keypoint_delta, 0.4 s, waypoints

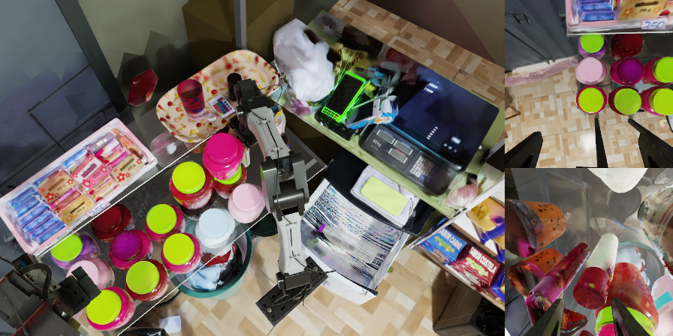R -27 1035 639, -16 96 24, 62 29 -72, 48. L -390 825 124, -32 87 37, 76 1 65, 92. Camera 1231, 0 89 45, 100 0 0

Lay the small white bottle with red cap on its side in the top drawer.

R495521506508507489503499494 L500500500500500500500500500
